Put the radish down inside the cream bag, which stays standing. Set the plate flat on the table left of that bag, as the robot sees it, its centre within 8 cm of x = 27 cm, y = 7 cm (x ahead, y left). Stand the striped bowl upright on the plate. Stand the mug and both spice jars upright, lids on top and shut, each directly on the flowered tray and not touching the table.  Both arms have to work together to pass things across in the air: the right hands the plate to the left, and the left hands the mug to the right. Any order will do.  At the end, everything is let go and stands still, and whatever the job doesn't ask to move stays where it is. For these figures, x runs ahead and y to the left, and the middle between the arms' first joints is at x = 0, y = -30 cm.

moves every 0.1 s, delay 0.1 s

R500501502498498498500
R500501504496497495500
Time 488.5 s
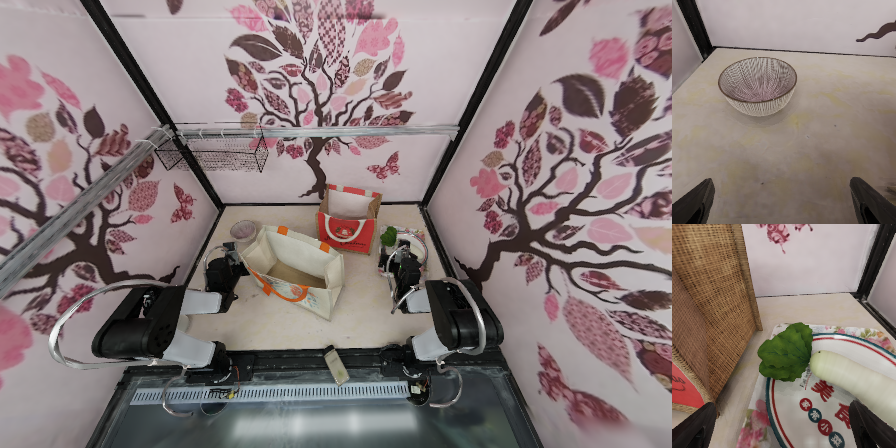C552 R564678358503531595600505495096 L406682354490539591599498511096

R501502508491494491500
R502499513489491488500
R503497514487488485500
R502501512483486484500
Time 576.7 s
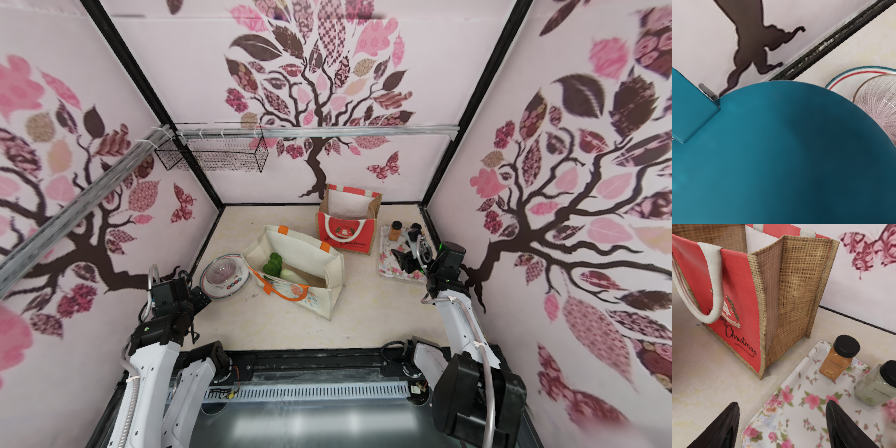C552 R560654346457541581587493549062 L380668299445573541564505577081

R465476470503480498500 L529483527510536500490
R466476470503480498500 L531483525510536500490
R465476469502480498500 L533482525510537500490
R466476468502480498500 L534481524510537501490
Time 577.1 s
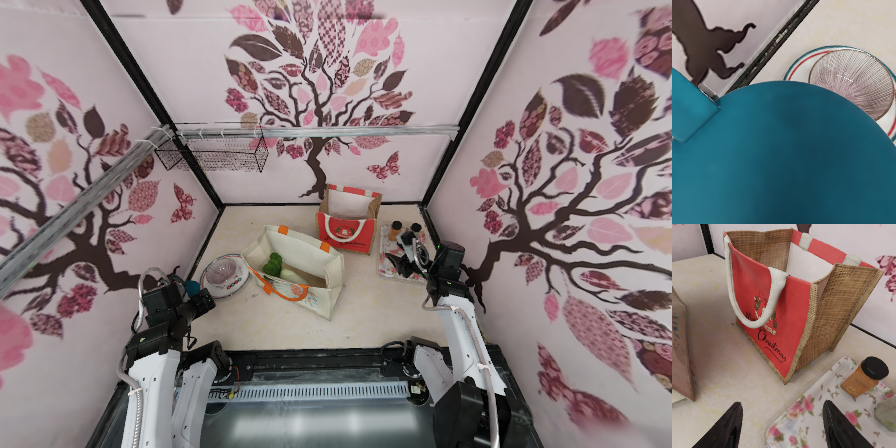C552 R550649339445540573577489563059 L387668301460574554582503557081

R467477466502480499500 L535480523511537501490
R468478465502480499495 L535477522513538501490
R468478464502480499495 L535475520514537501490
R469477464503480499495 L536474519514538501490
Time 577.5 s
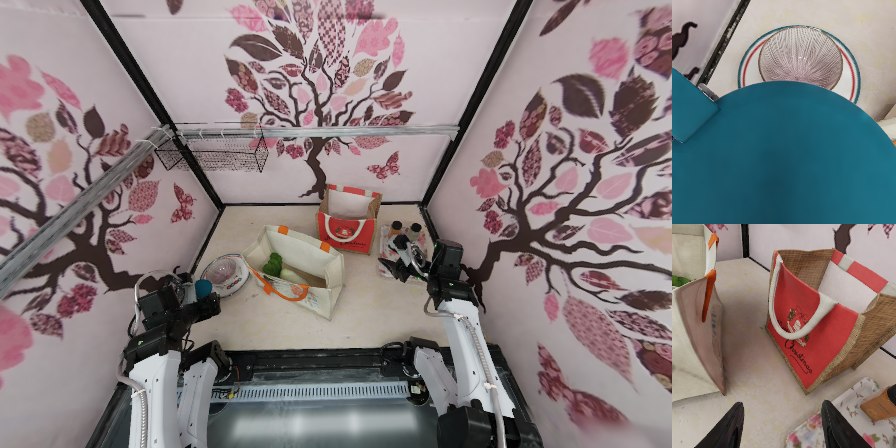C552 R541643332434540564565486575056 L395670302480577560595500532081

R470477463503481500500 L538472518515539502490
R471478462502481500500 L538471516515539502490
R472478462502481500500 L537471515516538501490
R474477462502481500500 L537472512515538501490
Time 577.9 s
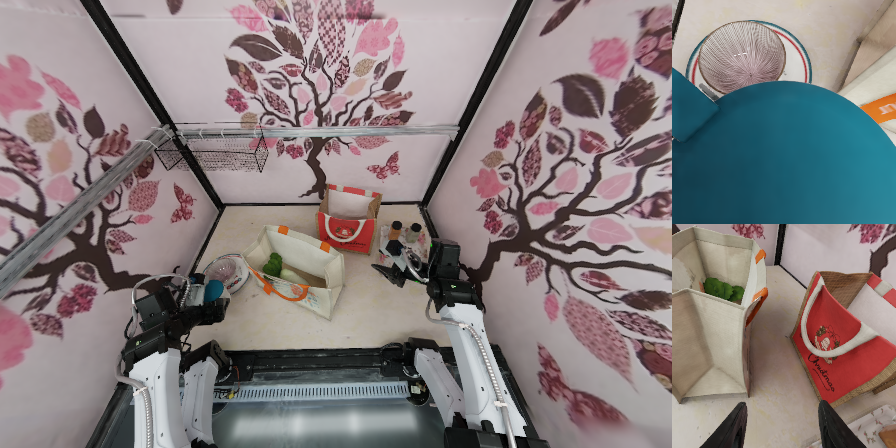C552 R533638323425540553550483585053 L404670302501577563600497502081

R475478461502481500500 L537472510515537500490
R476478460502481500495 L538472507516537500490
R477478459502481500495 L539472505516537499490
R479478459502481501500 L539473501516537499490
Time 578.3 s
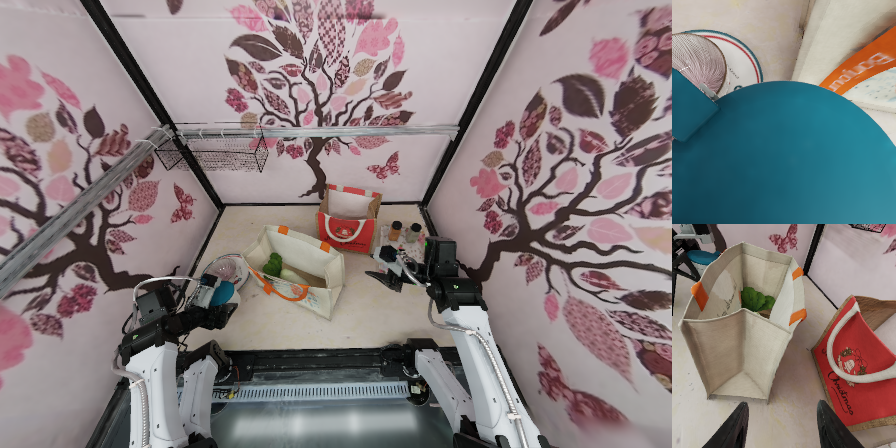C552 R526633315418541540535480592050 L413669300521577560596494473081

R480479458502481501500 L539473499515537498490
R481479458501481501500 L540472496515536497490
R482479458501481501500 L541472494514536497490
R484479459501482501500 L541471491514535496490
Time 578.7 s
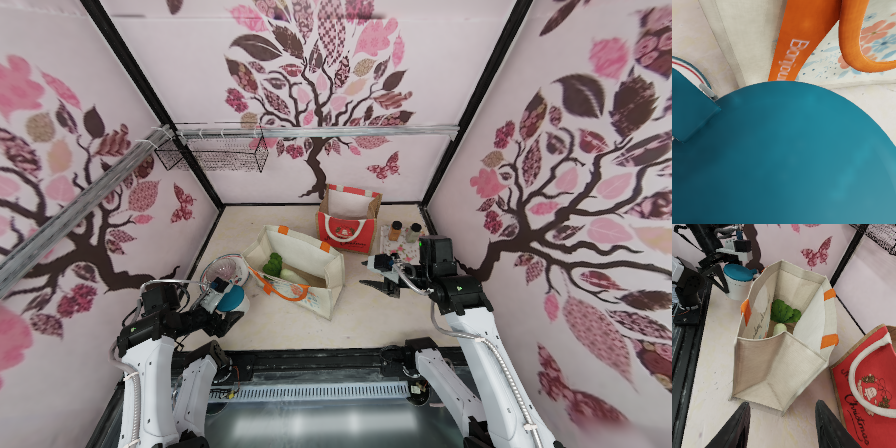C552 R519627306413541526518477596049 L422668296540577550583492445081

R486480459501482501500 L541471489514534495490
R487481459500482500495 L541468488513532493490
R488480459500482500495 L541466487512532492490
R489481460500482500500 L542462487511531491490
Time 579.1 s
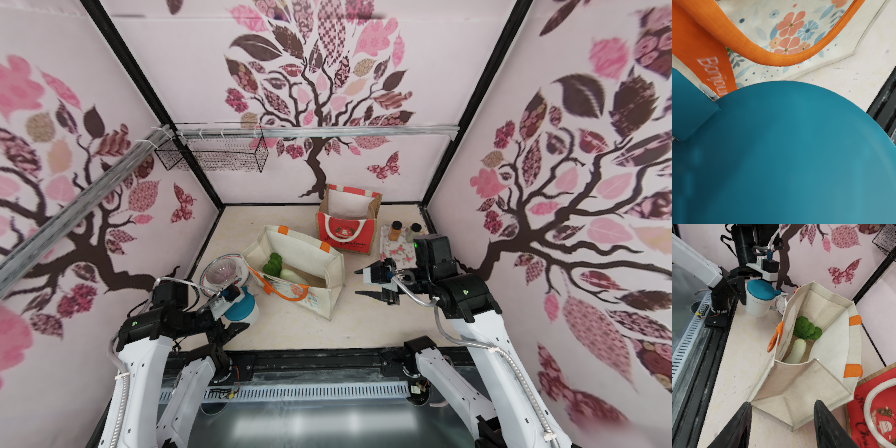C552 R514622296410541513501473596046 L432665289554577535561493421081

R491482461500482500500 L542459486510530490490
R493483462500483501500 L543456487510528489490
R494483463499484501500 L542453488509525488490
R497487468499487501500 L535459493507517488490
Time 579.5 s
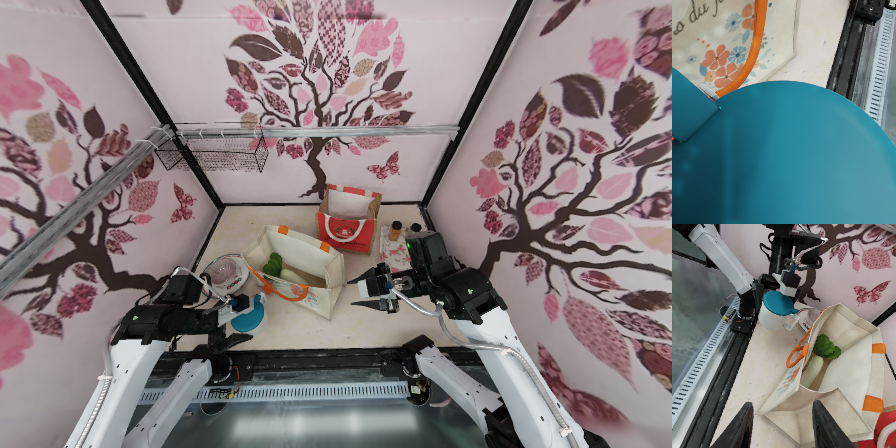C552 R510617287409542499485471594044 L442658281563576516532494405081

R498487471499488501500 L535458495507515488490
R499487472499488501500 L537457495507515489490
R498487472499488501500 L538454496508516489490
R499488474499489501500 L539453496508515489490
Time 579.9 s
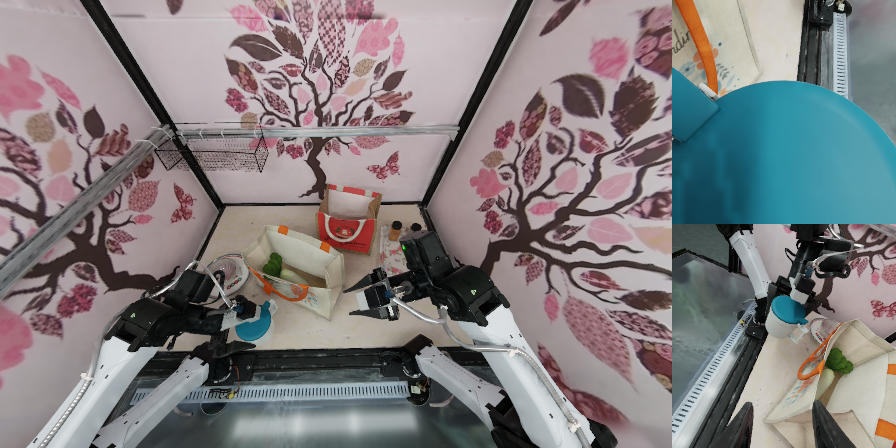C552 R508615281410543489474470592044 L450650276566575503511493401081

R500489475499490501500 L540453495508514489490
R501489477499491500500 L543452493509515489490
R502491480499493500500 L535459497508510488490
R498492478499492500500 L535459497510509488490
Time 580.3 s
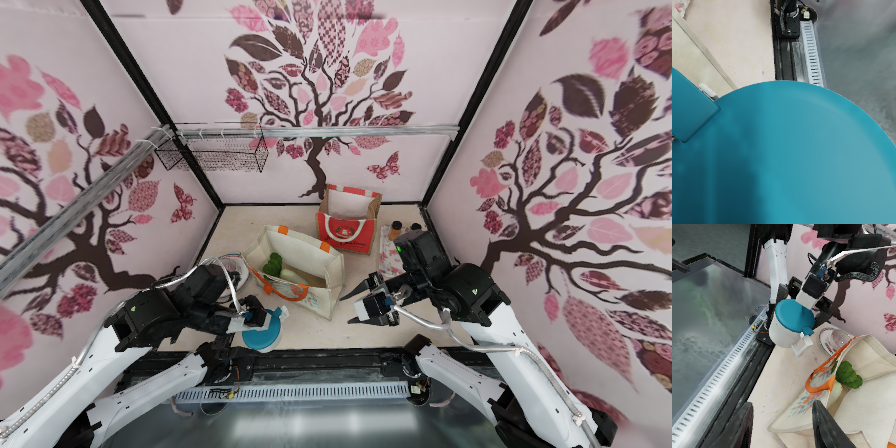C552 R507612276412543481466469589044 L458642271565576492493496400081

R495493475499492500500 L537458493511509488490
R491493473500490500500 L544451486513514488490
R494493483500495501500 L536457493510510486490
R498494493 L536458495511508487490
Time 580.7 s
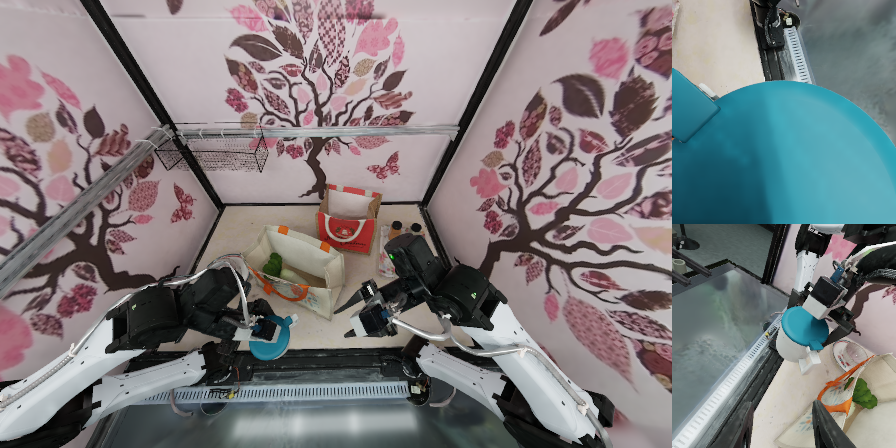C552 R504612269415544472456469584044 L466636267562578489480502402081

R502495498 L535460493512508487490
R503497498 L537458488512510486490
R503497497 L535459489512509485490
R503497496 L531463493510506486490
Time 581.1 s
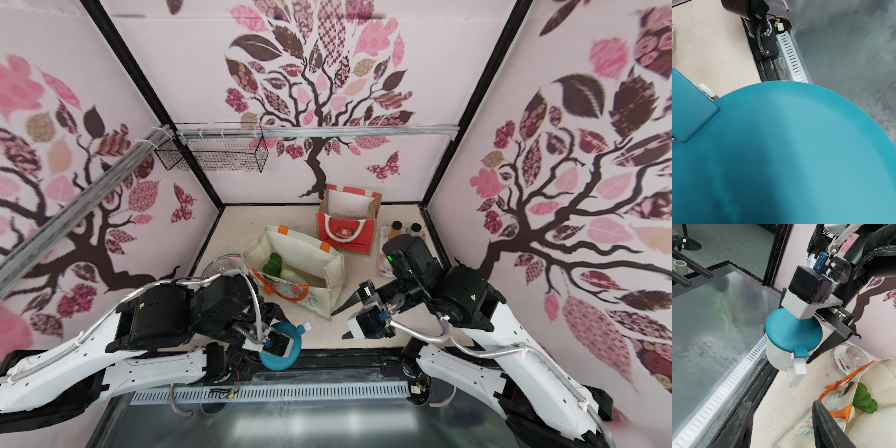C552 R503611269414543472456469584044 L473633264559580491470510405081

R503497496 L529463493509506485490
R504497496 L527465493507506485490
R504498496 L525467493506505485490
R504497496 L524467492505505485490
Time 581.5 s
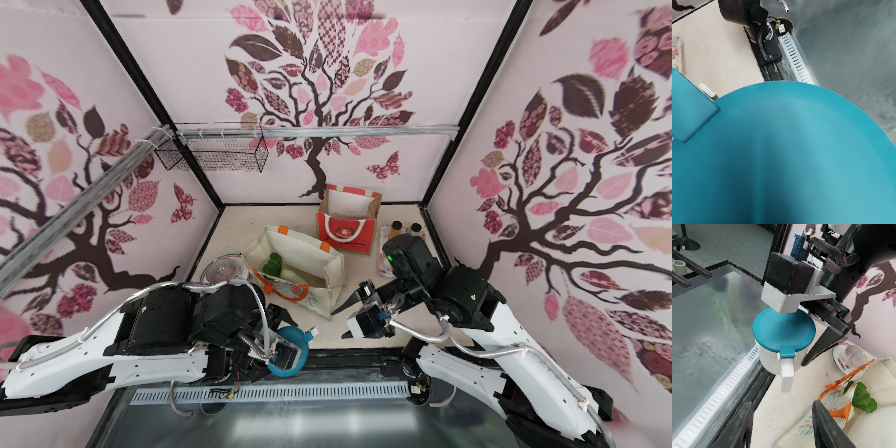C552 R503611269414543472457469585044 L477630263557582495466519408081

R504497496 L524467491505505485490
R504497495 L524467492504505485490
R504497495 L524467491504505485490
R504497495 L522468492502505485490
